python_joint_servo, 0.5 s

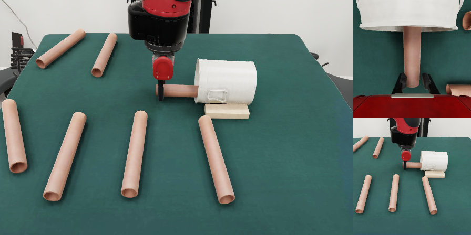R joints -12 -23 -7 100 10 12 -15, 569 -16 29, 0 -1 -100, 100 0 0, 26. Camera 1063 0 404, -73 3 -68, 0 100 3
arm.servo_j([-0.207, -0.398, -0.115, 1.752, 0.178, 0.214, -0.254])
arm.gripper.move(0.026)

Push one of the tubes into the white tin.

arm.servo_j([-0.191, -0.393, -0.116, 1.753, 0.183, 0.211, -0.244])
arm.gripper.move(0.014)
